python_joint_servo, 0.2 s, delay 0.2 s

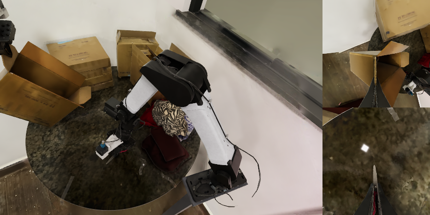R joints 39 135 68 -22 -28 -85, 233 -17 14, -28 39 -88, 83 56 -2, 10. L joints -10 120 127 -78 -1 -5, 463 231 338, 32 -3 -95, -10 -100 0, 2. Camera -65 -1 673, 56 -33 -76, -32 -93 16
right.servo_j([0.675, 2.365, 1.193, -0.377, -0.495, -1.483])
right.gripper.move(0.010)
left.servo_j([-0.177, 2.103, 2.219, -1.360, -0.020, -0.081])
left.gripper.move(0.002)

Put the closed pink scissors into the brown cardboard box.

right.servo_j([0.645, 2.273, 1.190, -0.466, -0.479, -1.506])
right.gripper.move(0.004)
left.gripper.move(0.000)
